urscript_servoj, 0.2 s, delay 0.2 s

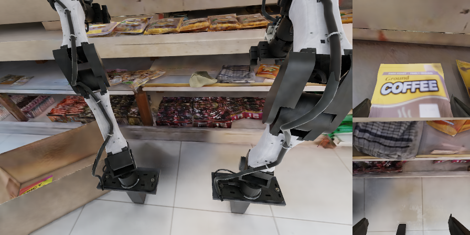R joints -14 78 99 -84 -5 -11, 278 -263 486, 48 -2 -88, -3 -100 1, 92. L joints 28 113 141 -48 21 7, 494 405 635, 94 11 -31, 12 -99 0, 91. Camera -264 -36 736, 74 14 -66, 12 -99 -7
servoj([-0.2479, 1.3535, 1.7242, -1.4585, -0.0928, -0.1929]) # right
rq_move(0) # right
servoj([0.4897, 1.9708, 2.4692, -0.8429, 0.3582, 0.1240]) # left
rq_move(3) # left

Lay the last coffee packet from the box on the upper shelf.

servoj([0.5179, 1.8326, 2.3016, -0.6498, 0.4123, 0.0660]) # left
rq_move(0) # left
